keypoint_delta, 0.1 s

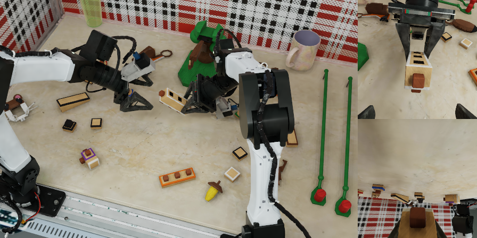R 22 861 762, -69 73 4, -1 5 -100, 31. L -80 812 762, 83 55 2, 4 -4 -100, 91. Camera 952, 0 77 64, 100 0 0

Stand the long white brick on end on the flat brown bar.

R500502498496501460497496522 L506490499502493492512485501
